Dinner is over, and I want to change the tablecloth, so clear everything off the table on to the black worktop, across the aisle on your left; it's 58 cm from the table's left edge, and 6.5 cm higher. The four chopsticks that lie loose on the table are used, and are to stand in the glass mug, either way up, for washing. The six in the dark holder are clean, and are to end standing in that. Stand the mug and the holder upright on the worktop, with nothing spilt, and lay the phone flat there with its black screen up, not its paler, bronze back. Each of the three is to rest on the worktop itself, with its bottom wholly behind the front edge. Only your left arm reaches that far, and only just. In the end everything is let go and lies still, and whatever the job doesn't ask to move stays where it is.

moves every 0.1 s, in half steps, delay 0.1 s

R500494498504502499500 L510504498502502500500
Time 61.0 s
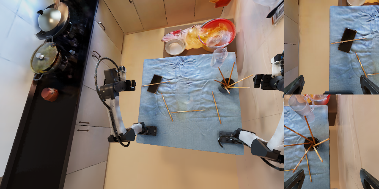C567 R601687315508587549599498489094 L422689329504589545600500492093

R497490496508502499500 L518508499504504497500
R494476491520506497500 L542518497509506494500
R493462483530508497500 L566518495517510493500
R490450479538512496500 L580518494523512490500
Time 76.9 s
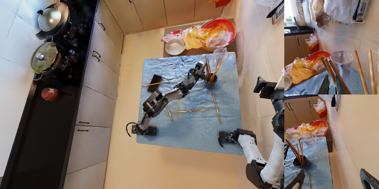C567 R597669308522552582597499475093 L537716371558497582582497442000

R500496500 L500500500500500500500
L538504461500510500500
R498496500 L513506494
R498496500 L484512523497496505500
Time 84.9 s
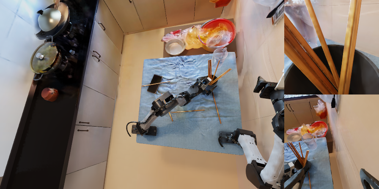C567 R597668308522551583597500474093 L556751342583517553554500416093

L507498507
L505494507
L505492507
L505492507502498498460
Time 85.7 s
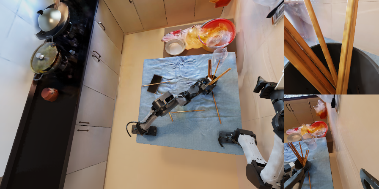C567 R597668308522551583597500474093 L556752342583518553554500416076

L505490507
L505480507
L505472505503498495490
L503446504505498493490
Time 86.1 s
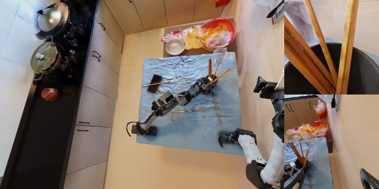C567 R597668308522551583597500474093 L556752342583518553554500416076

L503420504507498491490
L503394504506498489490
L503368504508498486490
L501362506509498484490
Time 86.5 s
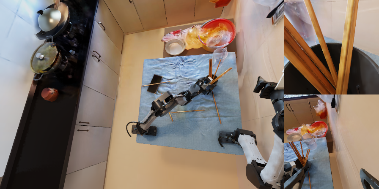C567 R597668308522551583597500474093 L556749342582521553554500416077

L501368506509498484490
L501398504508498486490
L501424504506498489490
L501434504508498486490
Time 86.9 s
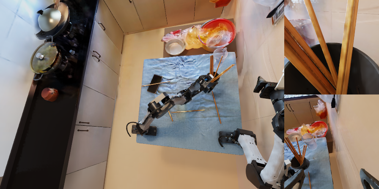C567 R597668308522551583597500474093 L557741342583519553554500416077

L501430506508498486490
L503426506509498484490
L503426506509498484490
L503424506509498484490
L503424506509498484490
L503424506509498484490
L503424506509498484490
L503424506509498484490
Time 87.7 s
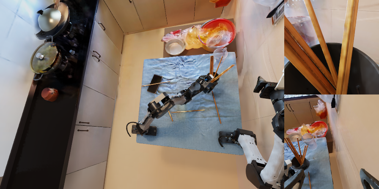C567 R597668308522551583597500474093 L556742342582521553554500416077

L503426506509498484490
L503438506508498486490
L501460504506500489490
L500482502503500493490
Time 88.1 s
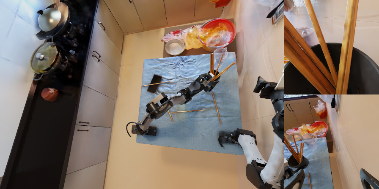C567 R597668308522551583597500474093 L557734342583515554554501416077

L500492500
L500492500
L498492500
L498492500
L500492500
L500492500
L498492500
L498492500
L500492500
L498492500
L497492507
L488492524501494496490
L474490551501490496490
L456488585501482496490
L430488626501474496490
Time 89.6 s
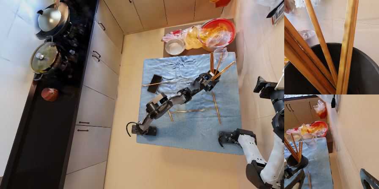C567 R597668308522551583597500474093 L556732346582513556556501417077

L405494654502468498490
L381506672498462500490
L359520682495460505490
L333534689493456505490
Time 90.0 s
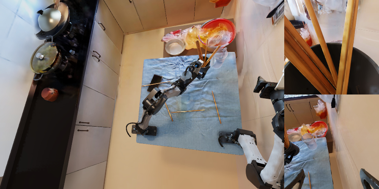C567 R597668308522551583597500474093 L538724373569506572572501430077

L304548694489452508490
L273560693485448509490
L339566629485464509490
L320562622485462507490
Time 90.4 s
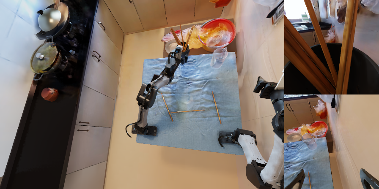C567 R597668308522551583597500474093 L503721404546505589589501454077

L284556622485458505490
L220552633487450504490
L272554600486460502490
L233556586486454502490
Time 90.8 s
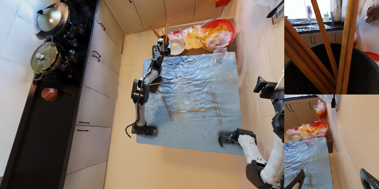C567 R597668308522551583597500474093 L465718423522505597597501478077

L211558568484452501490
L307560543484470501490
L248558531486460498490
L191556510486450498490
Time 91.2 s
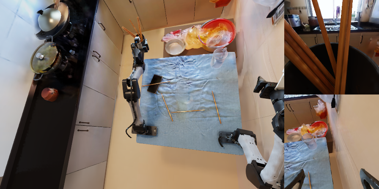C567 R597668308522551583597500474093 L425717431498505600600501502077

L270558505486464498490
L220558479485456496490
L190558445485450494490
L278560459487464494490
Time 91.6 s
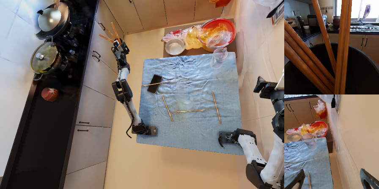C567 R597668308522551583597500474093 L379715429472505596596501528077

L240558425487458494490
L209558389486452492490
L289560416488466492490
L260560379488460492490
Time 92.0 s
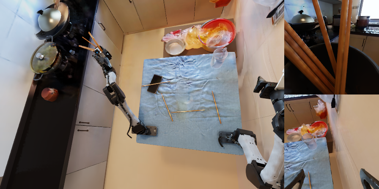C567 R597668308522551583597500474093 L334713413449505586586501551077

L245560341488454490490
L320562385490468490490
L302560349490462490490
L294560314492458489490
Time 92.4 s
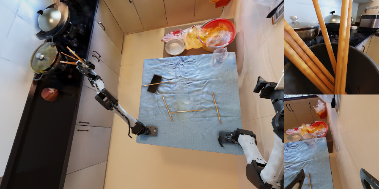C567 R597668308522551583597500474093 L299711389429505571571501571077

L351562365492470489490
L343562332492466487490
L343562304494464487490
L338558276494460487490
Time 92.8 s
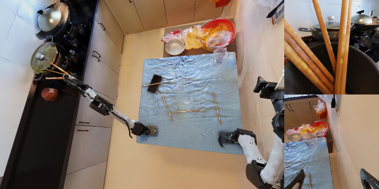C567 R597668308522551583597500474093 L273710361417505555555501584077

L387564337494472487490
L396564329496470487490
L411566333496472487490
L420564339498474486490
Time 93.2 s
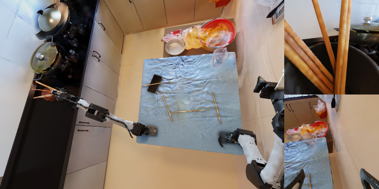C567 R597668308522551583597500474093 L253708328407505537537501593077

L428564340498476486490
L437564344498476486490
L453566378498482486490
L472568430498490486490
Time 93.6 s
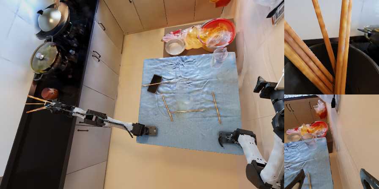C567 R597668308522551583597500474093 L244707302403505522523501597077

L483570474500498486490
L491570506500502488490
L492568512500502488490
L491568510500502488490
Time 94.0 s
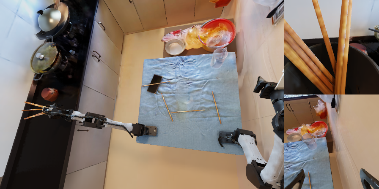C567 R597668308522551583597500474093 L243708298402506520520500598077

L491566508498502488490
L491564506498502488490
L490564504498502490490
L492564503498502490490
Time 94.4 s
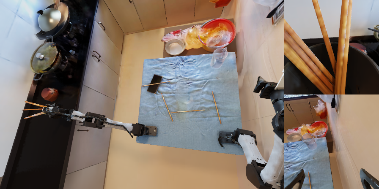C567 R597668308522551583597500474093 L243708298402506521521500598077

L493566505498502490490
L492566503498502490490
L492566503500502490490
L492566503500502490490
L492568503498502490490
L492566503498502490490
L492566503498502490490
L492566503498502490490
L492566503498502490490
L492566503498502490490
L492562503498502490490
L494548503501502492490
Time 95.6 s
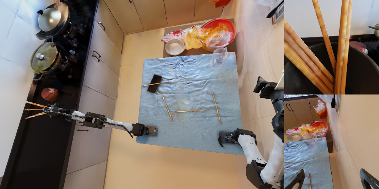C567 R597668308522551583597500474093 L242713298403509521521500598077

L498522502
hold
L500494500
L500494500
